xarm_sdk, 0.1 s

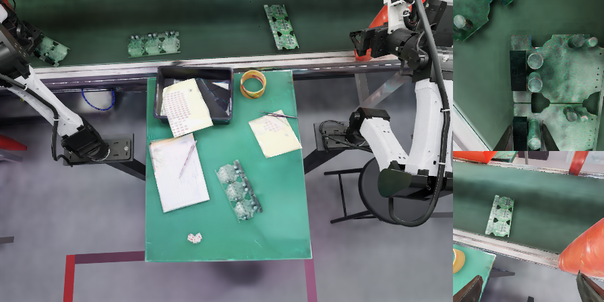R 211 -384 239, 76 22 -61, 24 -97 -5, 92. L 359 639 18, 11 23 -97, 85 -53 -3, 25. Camera -237 4 889, 23 0 -97, -6 -100 -1
right.set_servo_cartesian([210.9, -383.9, 239.4, -175.7, -52.0, 10.7])
right.set_gripper_position(850)
left.set_servo_cartesian([358.9, 638.7, 18.4, -178.1, -14.3, 57.4])
left.set_gripper_position(227)

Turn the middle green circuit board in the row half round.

right.set_servo_cartesian([237.9, -352.1, 200.2, -172.8, -47.3, 8.1])
left.set_servo_cartesian([354.4, 619.3, 29.6, -179.0, -14.2, 33.0])
left.set_gripper_position(132)
